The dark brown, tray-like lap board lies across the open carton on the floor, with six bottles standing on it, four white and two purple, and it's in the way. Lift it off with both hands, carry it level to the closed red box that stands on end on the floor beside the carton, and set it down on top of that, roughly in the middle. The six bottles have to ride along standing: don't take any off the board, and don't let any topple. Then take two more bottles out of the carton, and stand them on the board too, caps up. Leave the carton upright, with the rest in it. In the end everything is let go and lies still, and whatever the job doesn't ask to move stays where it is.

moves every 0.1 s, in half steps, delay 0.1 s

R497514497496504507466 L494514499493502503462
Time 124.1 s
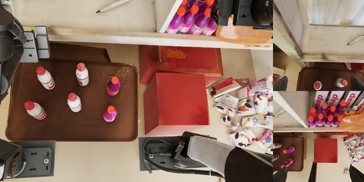C571 R569595321499588547600500503092 L456617317496555583600499505092

R493526494495506515466 L491526496487504505462
R480558489486514534484 L478558489468510507481
R471578485483522549500 L469582485456516506500
R457602482476534569500 L463608475441522497500
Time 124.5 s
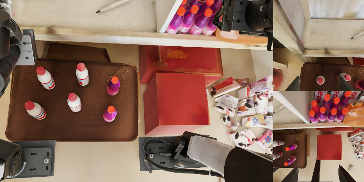C571 R568603319493591540600508499059 L452623315495564576600502505054

R445616481471540582500 L463624465433528487500
R436626486470540588500 L467632454431528470500
R430628491470538590500 L472626451434528456500
R430632494473532584500 L476614450443522442500
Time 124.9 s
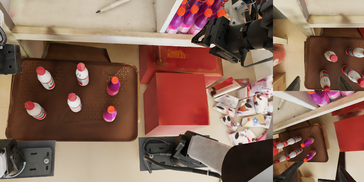C571 R562626316466590528588541476059 L441645308502590543600496503054

R431634497478526579500 L478604452453516436500
R432630493487516569500 L477586464469516438500
R435628488494510562500 L475574476478516444500
R437624478504500548500 L468562497486524454500
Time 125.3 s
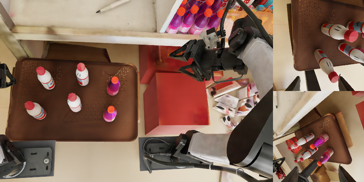C571 R553652315440576524566564461059 L435666296533594509593466510054

R441622470510494537500 L459556517493530466500
R447614463518486520500 L453562528498536471500
R449612454523480509500 L451568526497538475500
R452604448526472495500 L453582526501534476500
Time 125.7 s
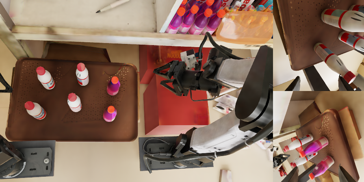C571 R547676312430566529558575468059 L430678295554584491584447506054

R455602443525468487500 L454592524503530476500
R462594449523468481500 L461598518507514477500
R470592450518468475500 L470600514509502477500
R476574460511476478500 L481584512513492480500
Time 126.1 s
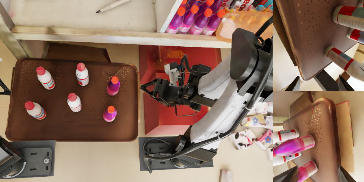C571 R540693305431567529567574489059 L425694297564575482576435499054

R482560469508482483500 L485566519514486485500
R489538483505488489500 L491538521515488489500
R493526486499492494500 L491524523514490493500
R495512493501494496500 L491512523511494496500
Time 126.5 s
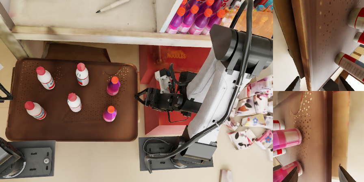C571 R537703301435571526574568499059 L424704296570570487570429502054

R496506499 L489508520511494498500
L490506518508496500500
L490506516508496500500
L491506514508496500500
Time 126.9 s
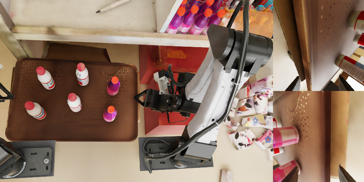C571 R537704300436572525574567499059 L424704297571569489570429501054

L491506514506496499500
L493504511506498499500
L496504507
L499502504
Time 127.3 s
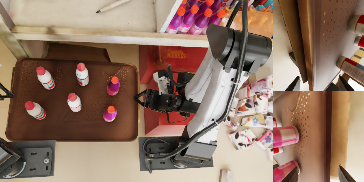C571 R537704300436572525575566500059 L423705298571570491570429500054

hold
hold
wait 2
R495504503 L504506499
R491510504 L508512500
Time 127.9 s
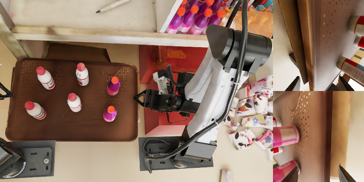C571 R537704300436572525575566501059 L423705299571570492570428500054

R478522505 L521522497
R471532512 L534530493498498500500
R469538511493506503500 L546532488
R474540508489508502500 L555528482491498494500
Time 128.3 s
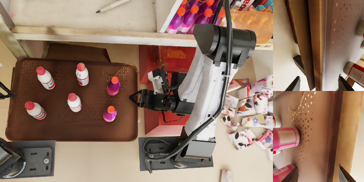C571 R533707302434571525574566507059 L423710300569572496572431497054

R484532507490510500500 L549518484491498494500
R490522506490510500500 L538510486491498494500
R499512506492510498460 L538500486492500492460
R503508505494508499460 L536498486492500492460
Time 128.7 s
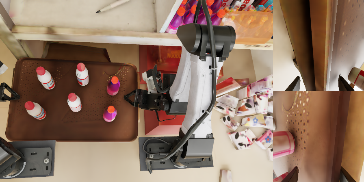C571 R529712303434571524574567505051 L424714300568574496574432498047

R503504505496506499460 L544492487492500488460
R500500500500500500460 L500500500500500500482
R500500500500500500461 L500500500500500500489
R502502500500500498461 L509504498
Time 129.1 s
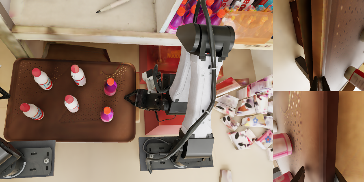C571 R528711303431568523571571502040 L421712301567574499574433500002

R502504500 L515504495
R502504500 L515502495
R502504500 L515502495
R502502500 L513504495
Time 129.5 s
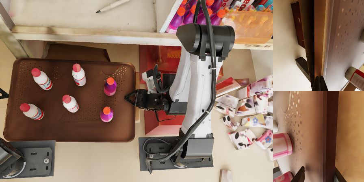C571 R528711303431568523570571502039 L420712301567574500574433500000

R502502500 L513504495
R502502500 L513504495
R502502500 L513502495
R502502500 L513502495
R502502500 L513502495
R502502500 L513502495
R504502501 L512498494
R502502500 L512494494
R502504500500500498514 L510486494497504497514
R502504500 L508478494497504497508
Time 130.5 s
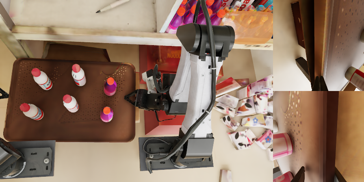C571 R528711303431568523570571502040 L420712301567574500574433500001

R502504500500500498507 L510476490495506495521
R501502504500500498495 L511476488493508494515
R499500504500500500505 L505478487493506494530
R497500503502500502507 L498480489495506495521
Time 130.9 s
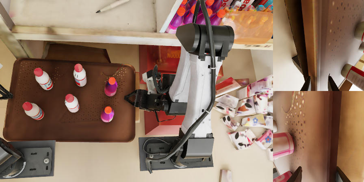C571 R528712303432570523572569501049 L423710299570571496571430500028

R498500502502500502511 L494484492497506497519
R500502500500500502507 L491488496496506499510
R501504496 L490492498498506502505
R500502498 L488494499
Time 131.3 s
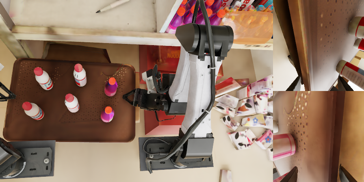C571 R528712303432569524571570503061 L424708298573568493569427500053

R501504496 L488494499
R501504494 L486494499
R501504494 L486494497
R501502496 L488496499
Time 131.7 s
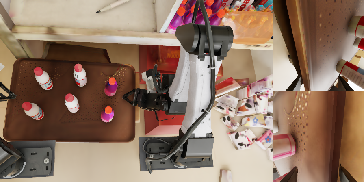C571 R528712303431569524571570503061 L424708298573568492568427499053

L490496500
L492496500
L496496501
L498496502
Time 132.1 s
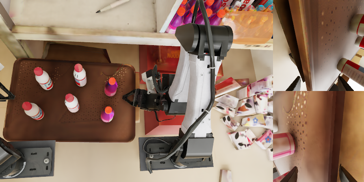C571 R528712303431569523571570503061 L424708298572569490569428499053

L497496503
L497496503
L497496503
L497496503
L497496503
L497496503
L497496503
L497496503
L499500504
R500500500500502498500 L501504504504498501500
R500502500501502496500 L509514506504496501500
R500504500501504494500 L515524505506494501500
R499506496500504490500 L524528501502494500500
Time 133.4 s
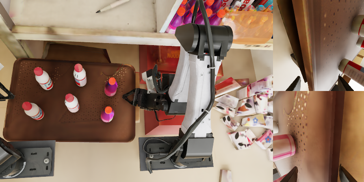C571 R528712304431569525571570502061 L423709299570571491571429497053

R502508492498506489500 L536528494499492496500
R504508491498506491495 L538524494497494493500
R506508493498506491495 L537520490494494490500
R504506493497504493500 L533516489494494490500
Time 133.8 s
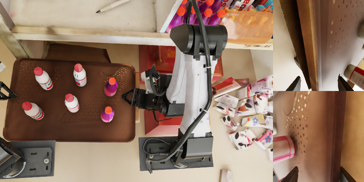C571 R527712304434570526573568502059 L423711300568573494573432496053

R503504495 L530516486494494492500
R505502495 L530516484494494492500
R503502495 L528514484492496490500
R503500497 L526512485494496490500
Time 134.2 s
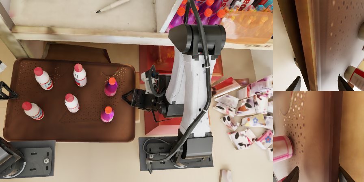C571 R527713303435572526574567500057 L424712300568573495573432496053

L525514487494496490500
L523512487494496492500
L519510490495498495500
L509504496
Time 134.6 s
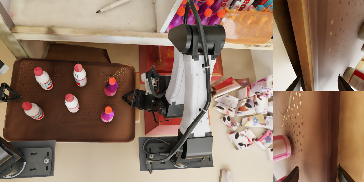C571 R528713303436572526575566500057 L426713299570571494571430498053

hold
hold
hold
hold
R500500500502500500460 L500502498500500500473
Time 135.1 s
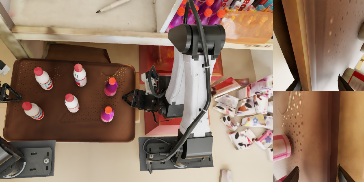C571 R528713303436572526575566500057 L428713298571570494570429499053

R500500500502500500460 L500500498500500500473
R498500500502498500460 L502498498498500498486
R500500502500498500460 L504496499498500498487
R500500502502498500460 L502496498498498498487
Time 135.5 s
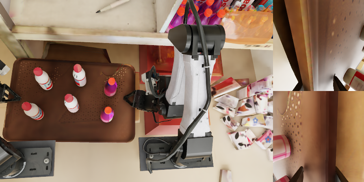C571 R528713303436572527575566499043 L427714299570571494571430499039

L502496498498498498487
R500496502 L502494498
R498494502 L502490498
R498484502 L502482498
R498476502 L502474498
R498464502 L502462500
R497456505 L503452503
R493454511505498503490 L500446510
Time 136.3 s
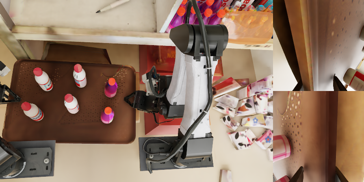C571 R528711301437574525575566497043 L427713297571570492570429500039

R491454514507498504490 L497442514506500501490
R491462514507498504490 L497450516506500501490
R491468514507498504490 L497456516506500501490
R493476515507496504490 L499464512
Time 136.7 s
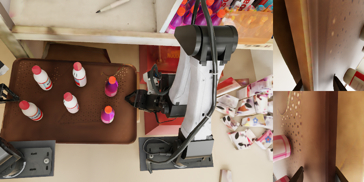C571 R528707301437574524576565497043 L428709297571570492570429501039

R493480515507496504490 L499466512
R490482516509496504490 L497468514506500501490
R491482514509498504490 L497468514505500503490
R491482514509496504490 L499468512506500501490
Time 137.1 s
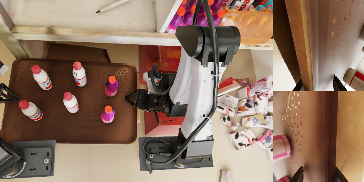C571 R528706301437574524576565496043 L428709297571570492570428501039

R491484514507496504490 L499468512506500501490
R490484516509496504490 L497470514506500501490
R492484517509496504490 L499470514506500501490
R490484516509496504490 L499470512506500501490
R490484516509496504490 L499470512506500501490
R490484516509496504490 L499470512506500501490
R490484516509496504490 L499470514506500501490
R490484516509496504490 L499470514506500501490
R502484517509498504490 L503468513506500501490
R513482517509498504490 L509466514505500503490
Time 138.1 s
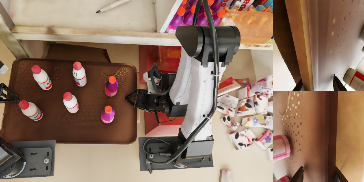C571 R528706301437574524576565497043 L428708297571570492570429501039

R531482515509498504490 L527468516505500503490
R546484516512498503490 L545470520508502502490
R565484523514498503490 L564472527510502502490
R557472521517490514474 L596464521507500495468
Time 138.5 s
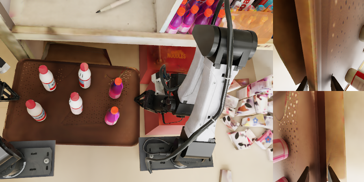C571 R537707300441577524578562491013 L429707299566574492574433498030

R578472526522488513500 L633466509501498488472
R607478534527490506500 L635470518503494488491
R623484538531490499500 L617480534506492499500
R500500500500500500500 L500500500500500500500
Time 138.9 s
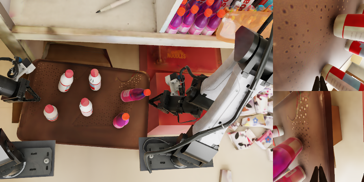C571 R549704299434572523571569486000 L451703297570571488571430495000

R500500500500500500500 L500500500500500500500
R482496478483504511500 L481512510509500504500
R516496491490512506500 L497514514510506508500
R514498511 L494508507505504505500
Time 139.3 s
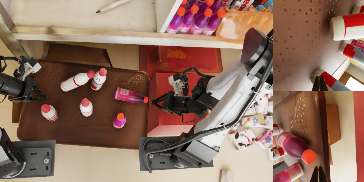C571 R550704298433572521570570486000 L455702297571569488569428496000

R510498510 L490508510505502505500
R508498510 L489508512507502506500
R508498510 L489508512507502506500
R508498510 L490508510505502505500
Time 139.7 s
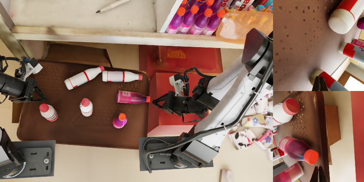C571 R551704298434572522570570486000 L455702297571569487569428496000

R506498508 L490506506
R505498507 L490506506
R503498505 L492504506
R502498502 L493504505
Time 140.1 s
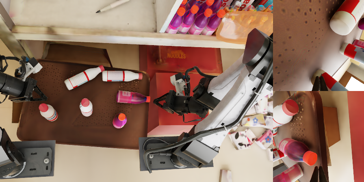C571 R551704299434572523571569486000 L455702297570570488570429495000

L495502505
L497502503
hold
hold
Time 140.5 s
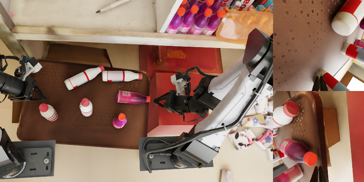C571 R552704300434572523570570486000 L454703297569571488571430494000

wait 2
R500496500 L493498503
R502490500 L487498503
R504472499 L468496507
R509456498 L454492504
R495436503490500500500 L434492502497496495540
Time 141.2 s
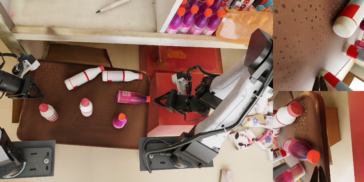C571 R552702299434571523570570485000 L452702299569572488571430492000

R480426506478500499500 L425494496498496491540
R446440512459504493540 L424510481502496490526
R421460521444510485540 L427524471507498489500
R403480519433524479540 L445536463507500489500
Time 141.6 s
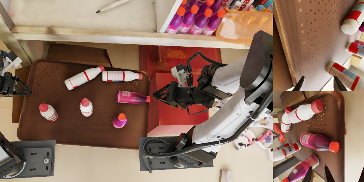C571 R546688301433573513571568482027 L438701301572569493569428496040

R402490517431538470518 L457540462508502490500
R401496521437550463509 L476532468506504491500
R402498527446560457500 L487522475504504493500
R400498535456570457500 L498510481501502494500
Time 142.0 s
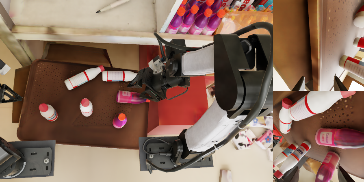C571 R527685303443582494577551461056 L430707297575567497566425494041

R400498543463578457500 L503504484
R400502551472586459500 L505500487
R401512558478588460500 L507500487497500495500
R408534553484586464500 L507502487495498495500
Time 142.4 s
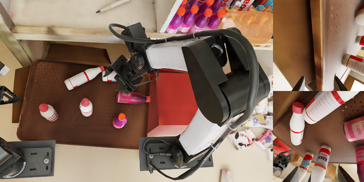C571 R509682308454589494572533439056 L430708296575566497566425491041

R414546555491580467500 L507500489495498495500
R430566546501560469500 L506500491
R441578544510540474500
R466580531513522476500
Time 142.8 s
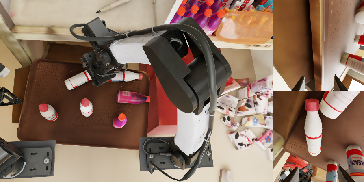C571 R490687316466594502551521417056 L430708295576565497565424493041

R485574521513510478500
R498556516510506482500
R501542513509504486500
R504528511507504489500
